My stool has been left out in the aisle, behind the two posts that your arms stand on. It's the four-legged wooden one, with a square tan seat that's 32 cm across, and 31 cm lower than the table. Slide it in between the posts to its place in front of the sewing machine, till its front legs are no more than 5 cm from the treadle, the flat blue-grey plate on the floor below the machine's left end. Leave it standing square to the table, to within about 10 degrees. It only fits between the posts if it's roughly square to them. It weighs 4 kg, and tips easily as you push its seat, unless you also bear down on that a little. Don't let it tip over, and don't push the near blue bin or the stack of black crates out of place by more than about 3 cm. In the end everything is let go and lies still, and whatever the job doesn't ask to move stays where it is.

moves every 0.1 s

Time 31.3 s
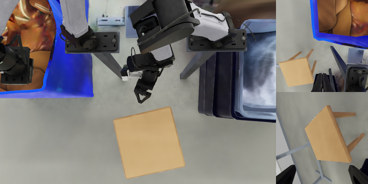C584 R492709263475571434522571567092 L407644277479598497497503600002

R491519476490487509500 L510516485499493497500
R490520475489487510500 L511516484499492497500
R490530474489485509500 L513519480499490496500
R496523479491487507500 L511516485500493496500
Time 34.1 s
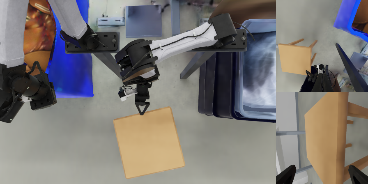C584 R488743248492549413489586550092 L417661259491599487468509594002

L501500502
L501500502
R498499500
R498498500
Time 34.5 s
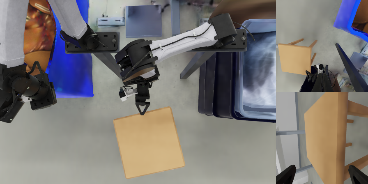C584 R488743248493549413490586550092 L417661259491599488468509594002

R498498500
R498498500
R498498500
R498498500
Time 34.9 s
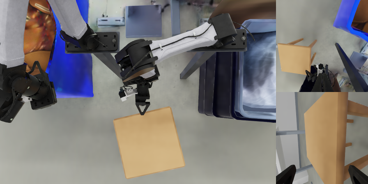C584 R488744248493549413490586550092 L417661260491599488468508594002

R498498500
R498498500
R498498500
R498498500
R498499500
R498499500
R498499500
R498499500
R498513500496502501500
R498528499493503500500
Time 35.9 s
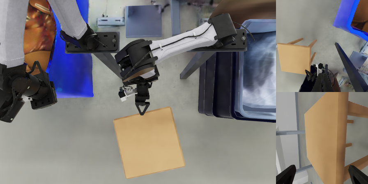C584 R487744247492548413488587549092 L417661260491599489468508594002

R499533500492503500500
R510540497491503496500
R514539491489502494500
R508529489490501496500
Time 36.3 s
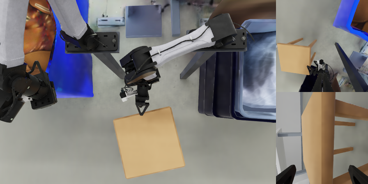C584 R486757246490542410490590543092 L417661260491599489468508594002

R512520479492500496500
R515513470495500497500
R511508475496501498460
R508508489498503498460
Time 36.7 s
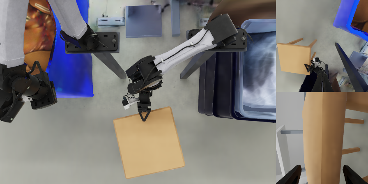C584 R490760236494537407490592538063 L417661260491599489468508594002

R503508503500505498460
R501504504498503499460
R501500502497502500460
R502500502497501500460
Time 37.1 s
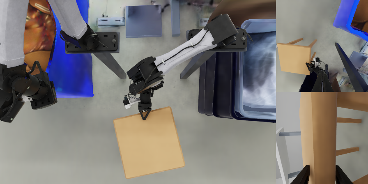C584 R490762237492538408492592539043 L417661260491599489468508594002

R502500502498501500460
R502500502498501500460
R506500505499500499490
R511501508499499499490
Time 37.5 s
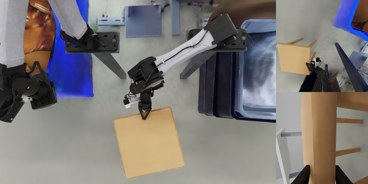C584 R490762237491537408492592538042 L417661260491599489468508594002

R515501511499497498490
R518501513498496498490
R519501517499498498490
R521501522
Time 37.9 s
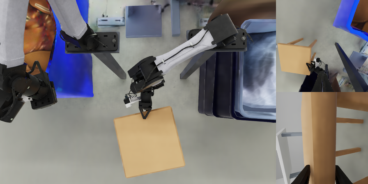C584 R491762239490536407493593537042 L417661260491599489468508594002

R521501526499500498490
R519500526500500499490
R518500524500501499490
R516500524500502499490
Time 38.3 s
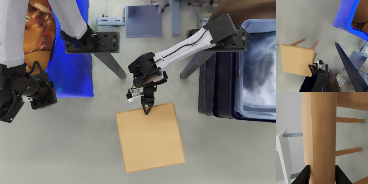C584 R493761245488535407494593536042 L417661260491599488468508594002

R514500523500502500490
R513499524501503500490
R512499524501503500490
R511499525501504501490
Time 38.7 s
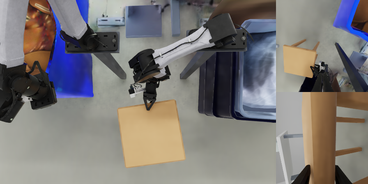C584 R496761250485535408496593536041 L417661260491599488468508594002

R508499518
R506498517501503501490
R505498516502503501490
R505498517502503501490
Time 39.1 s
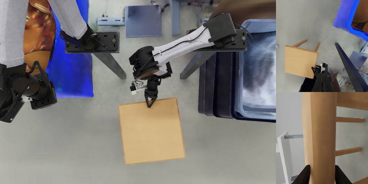C584 R497761253483535408497593536041 L417661260491599488468508594002

R504498515502503501490
R502498514502503502490
R501498514502503502490
R501498516502504502490
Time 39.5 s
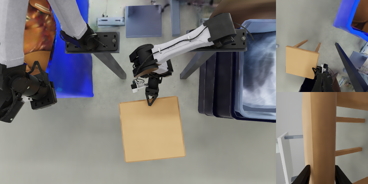C584 R498761256482535408497593536041 L417661260491599488468508594002

R501497517502504502490
R500497514502504502490
R499497510502503502490
R498497508502503502490
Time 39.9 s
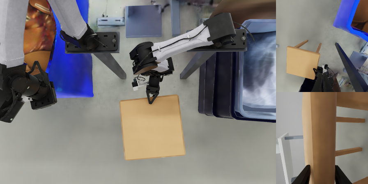C584 R499761258481535408497593536041 L417661260491599488468508594002

R498497507502502502490
R498497507502502502490
R498497507502502502490
R498497507502502502490
R498497507502502502490
R498497514502504503490
R498497522503506503490
R498496528503507504490
R496496531503507504490
R494496530503507505490
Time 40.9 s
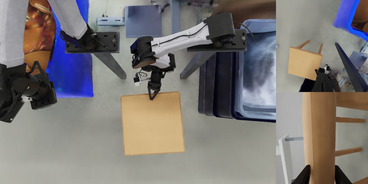C584 R500761264477535409499593536041 L417661260491599488468508594002

R491496529504507505490
R489496529504507506490
R488496530505506506490
R485496531506506507490
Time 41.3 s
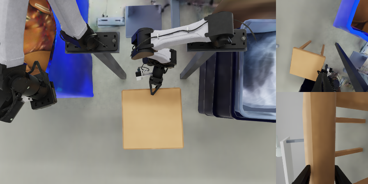C584 R501761271473534410500594535040 L417661260491599488468508594002

R483496531507505507490
R481496531507504508490
R479496532508503508490
R478496533509503509490
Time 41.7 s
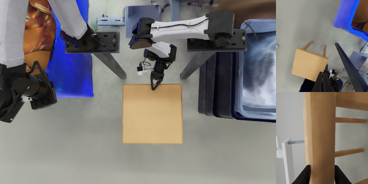C584 R502761277470533410501594534040 L417661260491599488468508594002

R476496534509503509490
R475496535510502509490
R473496536510501510490
R472495537510500510490
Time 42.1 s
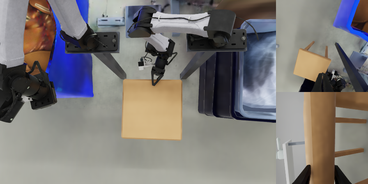C584 R503761283468532411502594533040 L417661260491599488468508594002

R470495538510500511490
R471494539510500511490
R470493540510499511490
R469493542510499511490
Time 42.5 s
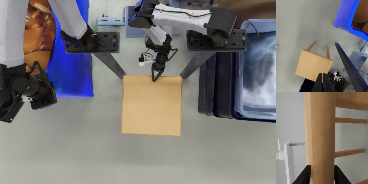C584 R503761288466531411502595533039 L417661260491599488468508594002

R468492544511498511490
R468492546511498512490
R467492548512498512490
R467492549512498512490
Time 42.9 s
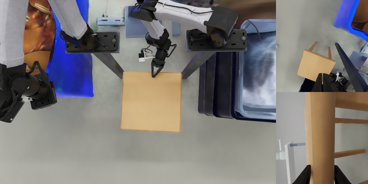C584 R502761294465531411502595532039 L417661260491599488468508594002

R467491550512498512490
R468491551512498512490
R470491552512498512490
R471491553512498512490
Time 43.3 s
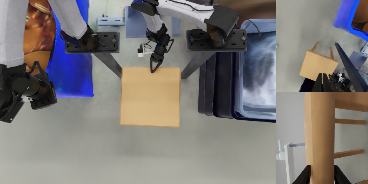C584 R501761300465532412502594533039 L417661260491599488468508594002

R472491553511498512490
R474491553511498512490
R476491552511498512490
R478491544510499512490
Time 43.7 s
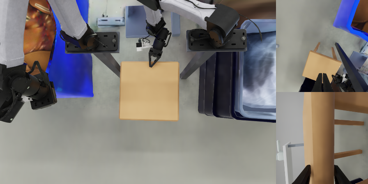C584 R499761308464534413502593536040 L417661260491599488468508594002

R479491542509498512490
R479492541509498512490
R480491541509498512490
R480492538509498512490
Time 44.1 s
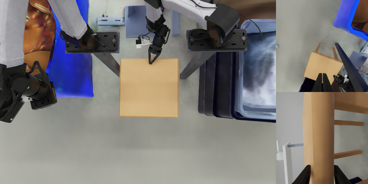C584 R498761312464534413502593536040 L417661260491599488468508594002

R481492537510499512490
R481492537510499512490
R481491538509499512490
R481491540510498512490
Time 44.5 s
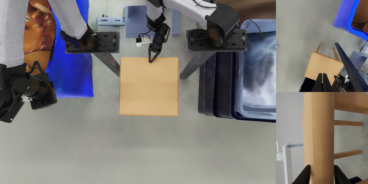C584 R499761314464535413502593536040 L417661260491599488468508594002

R481491540510498512490
R481491537509498512490
R481491534509498512490
R481491533509498512490
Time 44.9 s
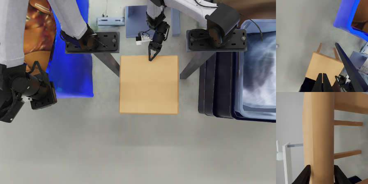C584 R498761316464535413502593537040 L417661260491599488467508594002

R481491531509498512490
R481491531509498512490
R481492530509498512490
R482491530509498512490
R481491530509499512490
R490495518505499507490 L502503497499498500500
R498499506501500502490 L503506495499496499500
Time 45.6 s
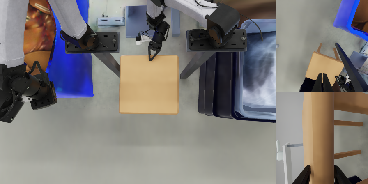C584 R498761316464535413502593537040 L417661260491599488467508594002

R500500502500500500490 L504507495499496499500
R500499506500500500540 L507514491500494498500
R499499509500500500540 L510520487499491497500
R503494519502500500540 L515529482499487495500
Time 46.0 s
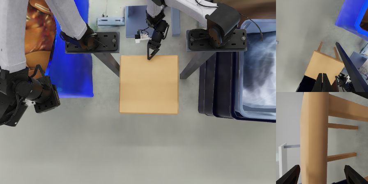C584 R496763320461537416498591541080 L419663256494599488461509592002

R513487519500499496514 L518535479498484494500
R521471513501491496509 L520538480498483493500
R520455510503483498500 L519538481498483493500
R515451505502481498500 L514528486497487495500
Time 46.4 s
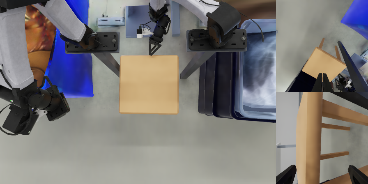C584 R498761327462543418495587549091 L424673250503599487448512585002

R513445497503478499500 L515529486497486495500
R517443484504475499500 L517532486497485494500
R520452477500479497500 L514528491499488495500
R517458471502478498500 L515529493499488494500
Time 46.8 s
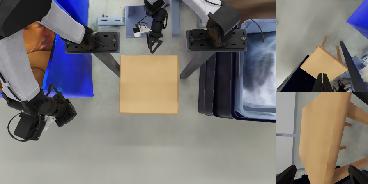C584 R499749326474549417484583554091 L428680245509599486439516578002

R515464468504478500500 L515528492498487494500
R516463468504480499500 L515528494498488494500
R513465465505479501500 L516530494499487493500
R510470465507478502500 L516529492498486493500
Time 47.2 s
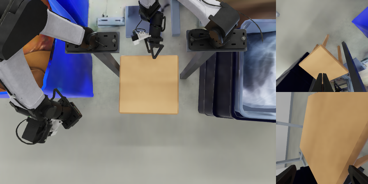C584 R501742316487555418471578556091 L431688242516598487432520570002

R511473469506481501500 L515527493498487493500
R512477464507480500500 L515527490498487493500
R513481463508481500500 L515526486496486493500
R513483470506484498500 L512521487496488494500
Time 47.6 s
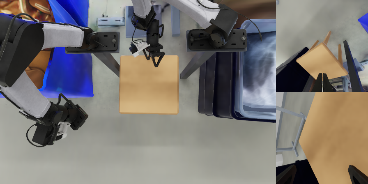C584 R502738305499562422455570556091 L435696241523597490425524562002

R513486466507483498500 L513523488496487493500
R511489466509483499500 L514525488497486492500
R513489471508486498500 L513522490497488493500
R513491467509484498500 L515524492498487492500
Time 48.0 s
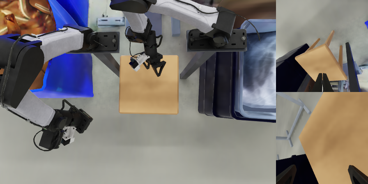C584 R503738293509568428442563552091 L438703237530595492420530552002

R512495467510484499500 L516524493498486491500
R512494474509487498500 L513522493498488492500
R513495470510484498500 L515524496499487491500
R511497469512484499500 L516525497500487490500
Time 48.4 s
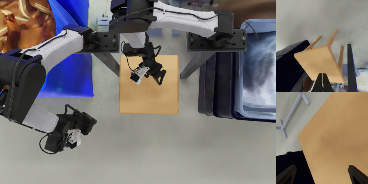C584 R503739282517575436431556546091 L441710234536593494417535543002

R510497476511487498500 L515523498500488491500
R511497471512485499500 L517524502501488490500
R510498471513485499500 L519525504502486489500
R508497479512488499500 L516522504502489490500
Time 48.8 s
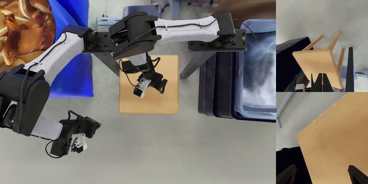C584 R506741271524580446422550539091 L443718229542591497415541532002

R506497474513485500500 L518523508504488489500
R501498472514484502500 L519523512506487488500
R499497479512487501500 L518520512506488489500
R506497476514485500500 L519522515507488488500
